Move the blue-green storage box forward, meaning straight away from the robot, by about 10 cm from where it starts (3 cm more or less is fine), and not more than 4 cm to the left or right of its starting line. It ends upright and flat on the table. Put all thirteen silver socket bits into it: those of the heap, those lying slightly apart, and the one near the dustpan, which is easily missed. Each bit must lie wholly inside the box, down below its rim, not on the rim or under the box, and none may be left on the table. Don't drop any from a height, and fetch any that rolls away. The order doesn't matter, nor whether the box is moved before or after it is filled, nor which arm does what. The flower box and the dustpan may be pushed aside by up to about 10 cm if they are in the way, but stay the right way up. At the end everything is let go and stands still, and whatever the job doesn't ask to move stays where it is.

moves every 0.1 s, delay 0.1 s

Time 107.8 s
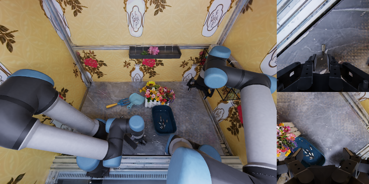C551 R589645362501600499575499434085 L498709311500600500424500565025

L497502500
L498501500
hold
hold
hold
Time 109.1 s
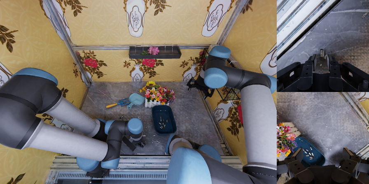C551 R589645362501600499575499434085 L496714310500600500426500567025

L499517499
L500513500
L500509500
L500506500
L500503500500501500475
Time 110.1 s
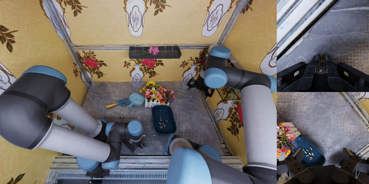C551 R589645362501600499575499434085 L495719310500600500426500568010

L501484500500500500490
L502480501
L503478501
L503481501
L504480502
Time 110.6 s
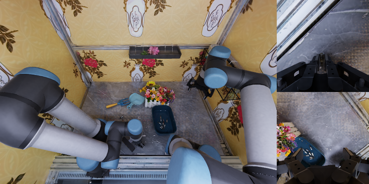C551 R589645362501600499575499434085 L495715310500600500426500568010

L504479503
L504482503
L504486503
L503491502
L502494501
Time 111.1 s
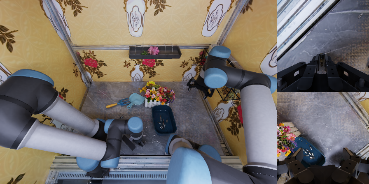C551 R589645362501600499575499434085 L496710310500600500427500568010

L502496501
L502497501
L501498501
hold
hold
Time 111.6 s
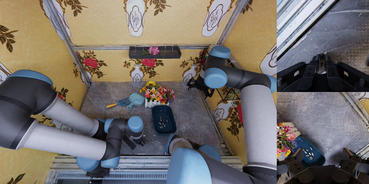C551 R589645362501600499575499434085 L496709311500600500426500568010

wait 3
L506498502
L522490511500502500490
L545481525500504500490
L570474545500506500490
L590473569500507500490
L602478593500508501490
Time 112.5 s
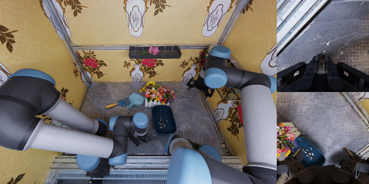C551 R589645362501600499575499434085 L505705316500600500428500570010

L581486579500507501490
L577495593500507501490
L568504599500507500490
L559510601500507500490
L546512588500506500490
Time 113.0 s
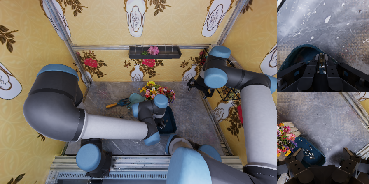C551 R589645362501600499575499434085 L531700341500600500434500575010

L530511563500504500490
L517508539
L508505520
L503504509
L501503504
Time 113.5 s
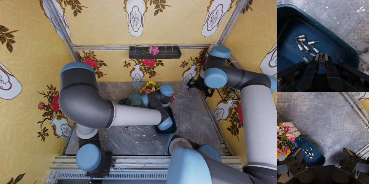C551 R589645362501600499575499434085 L541702359500600500437500578010

L500502502
hold
hold
hold
hold
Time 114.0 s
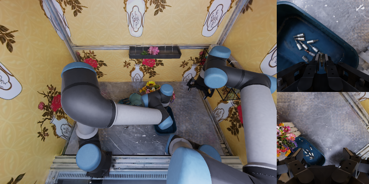C551 R589645362501600499575499434085 L541703360500600500437500578010

hold
L500506499
L500512499
L500518499
L500522499
L499524499
L499525499
L499522499
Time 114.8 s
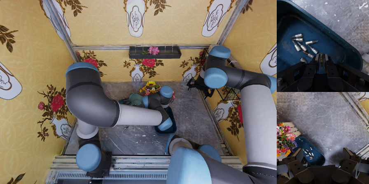C551 R589645362501600499575499434085 L541708360500600500437500578010

L499518499
L499514499
L499509499500500500515
L500506499500500500515
L500497499500500500515
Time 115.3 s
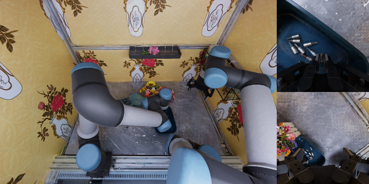C551 R589645362501600499575499434085 L541713360500600500437500578010

L500490499500500501515
L499484499500500501507
L500483499
L499480499
L499478499
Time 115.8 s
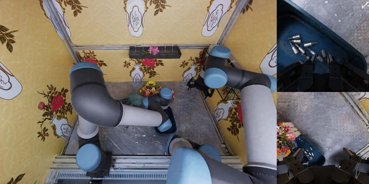C551 R589645362501600499575499434085 L540710360499600500437500578025

L499479499
L498478499
L497477499
L496478499
L497483499
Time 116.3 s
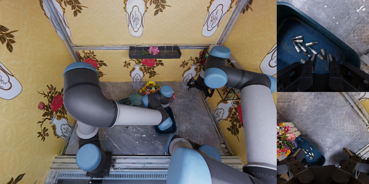C551 R589645362501600499575499434085 L540705360499600500437499578026

L498488499
L499492500
L500495500
L500496500
L501498500
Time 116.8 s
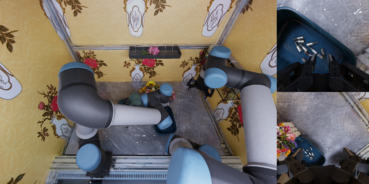C551 R589645362501600499575499434085 L539702360499600500437500578026

hold
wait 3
L493501499
L472500495500502500500
L442500489500503500500
L409501481500506500500
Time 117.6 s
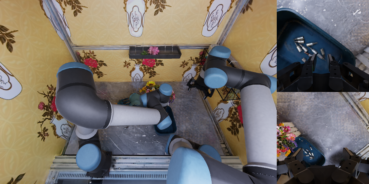C551 R589645362501600499575499434085 L537701359500600500437500578026

L380506472500507500500
L398506475500506500500
L386513469500507500500
L382520464500507500500
L405518470500506500500
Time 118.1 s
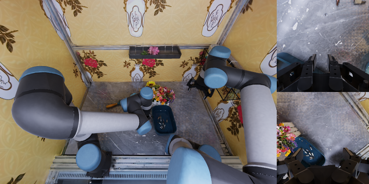C551 R589645362501600499575499434085 L508702352500600500442500582026

L403523466500506500500
L412525467500506500500
L427523471499505500500
L447518479499503500500
L467512487
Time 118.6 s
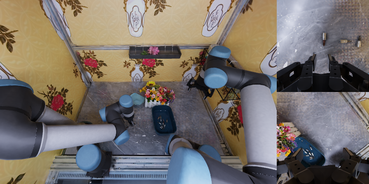C551 R589645362501600499575499434085 L480708343500600500448500585026

L482507492
L490504496
L495503497
L496502498
L498502499
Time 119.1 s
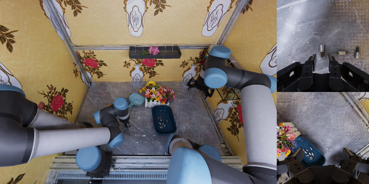C551 R589645362501600499575499434085 L475710341500600500449500586026

L499501499
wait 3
L498505499
L496511498
L495516497
L494518496
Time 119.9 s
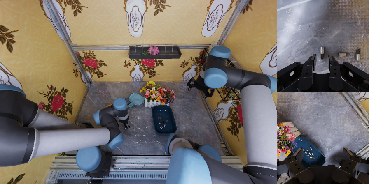C551 R589645362501600499575499434085 L474711340500600500448500586026

L495519497
L497519498
L498518499
L499516499
L500513500
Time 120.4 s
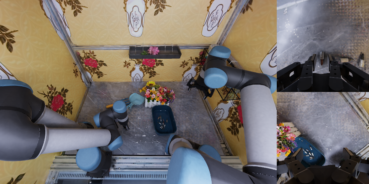C551 R589645362501600499575499434085 L472717339500600500448500586026

L500510500
L500507500
L500504500
L500502500500500500474
L500501500500500500474
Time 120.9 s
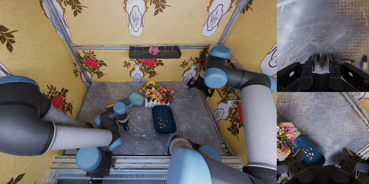C551 R589645362501600499575499434085 L472719339500600500448500586026

L500499500500500500474
L500497500500500500475
L500491500500500500490
L500484500500500500490
L501479500501500500490
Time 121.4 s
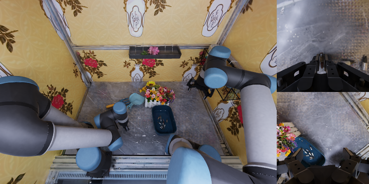C551 R589645362501600499575499434085 L472719339500600499448500586010

L501475500
L501476501
L501481501
L501487501
L501492501
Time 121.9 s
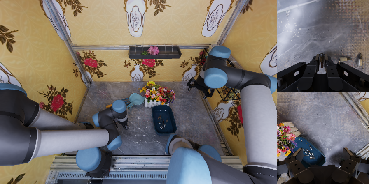C551 R589645362501600499575499434085 L472713339500600500448500586010

L501495501
L502497501
L502498501
L501498501
hold
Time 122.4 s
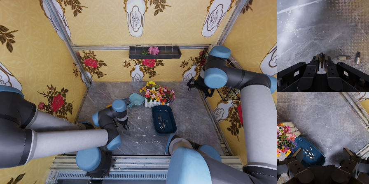C551 R589645362501600499575499434085 L472712339500600500448500586010

hold
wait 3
L507498502
L527492508
L557483516
L590475523
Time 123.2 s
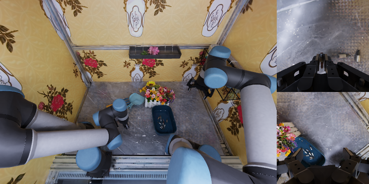C551 R589645362501600499575499434085 L474711340500600501448500586010

L622470526
L603476521
L618477518
L626481512499499500490
L601487508
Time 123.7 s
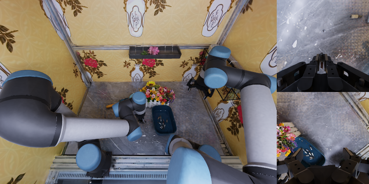C551 R589645362501600499575499434085 L504703347500600501448500586010

L605490503
L597494499
L581497497
L559499497
L536500497
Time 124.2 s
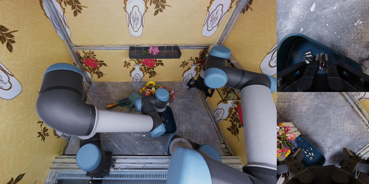C551 R589645362501600499575499434085 L535699348500600500448500585010

L519501497
L509501498
L504501498
L502501499
L501501499
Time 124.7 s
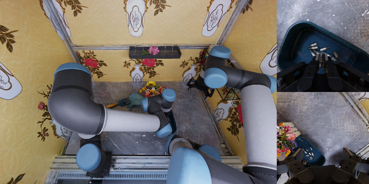C551 R589645362501600499575499434085 L541699348500600500448500585010

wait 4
L499506500
L499512500
L499518500
L499522500
L499521500
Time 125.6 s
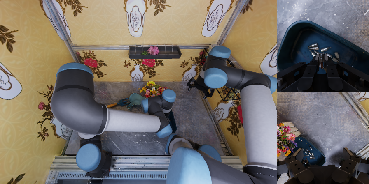C551 R589645362501600499575499434085 L542701348500600500448500585010

L499522500
L499522500
L499524500
L499525500
L499522500
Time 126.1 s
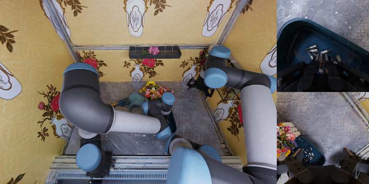C551 R589645362501600499575499434085 L542708348500600500448500585010

L499517500
L499513500
L499509500500500501514
L498505500500500501510
L498497500500500501510
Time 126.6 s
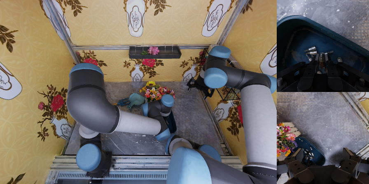C551 R589645362501600499575499434085 L542713348500600500448500585010

L499490500501500500510
L499483500
L500478500
L499475501
L498474501
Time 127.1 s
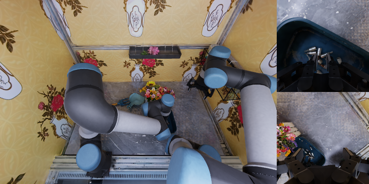C551 R589645362501600499575499434085 L542710347499600500448500585020

L497474502
L498479502
L496479502
L495479503
L494477503
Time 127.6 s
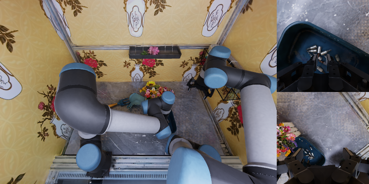C551 R589645362501600499575499434085 L541704347500600500448500585020

L494480503
L496485503
L497490502
L499493502
L499495502
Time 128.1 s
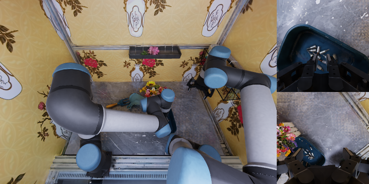C551 R589645362501600499575499434085 L539699348500600500448500585020

L500496502
L500497502
L500498502
hold
hold
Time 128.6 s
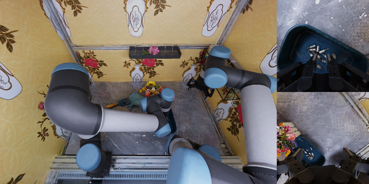C551 R589645362501600499575499434085 L539698348500600500448500585020

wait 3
L490502506
L463506521
L424511539499499500500
L380517553
L394516544
L367520542500498500500
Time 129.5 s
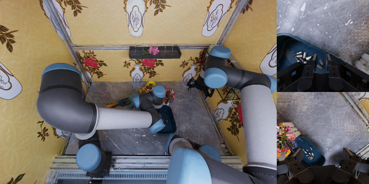C551 R589645362501600499575499434085 L525700357500600500447500585020

L399515527
L378519521
L368521511
L392518505
L395518498500499500500
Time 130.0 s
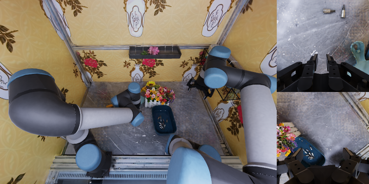C551 R589645362501600499575499434085 L489705366500600500446500584020

L417515493
L441511493
L463507494
L480504496
L490502497
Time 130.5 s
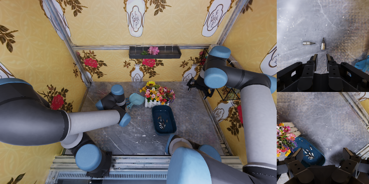C551 R589645362501600499575499434085 L466709366500600501445500584020

L495502498
L497502498
L498501499
L499501499
hold
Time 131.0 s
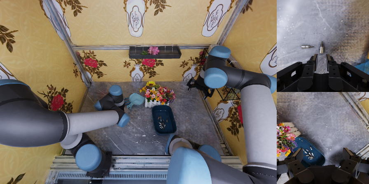C551 R589645362501600499575499434085 L464709365500600500445500584020

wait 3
L500505499
L498511498500502500500
L496517496500503500500
L494520495499504501500
L495518496499503501500
L496518497
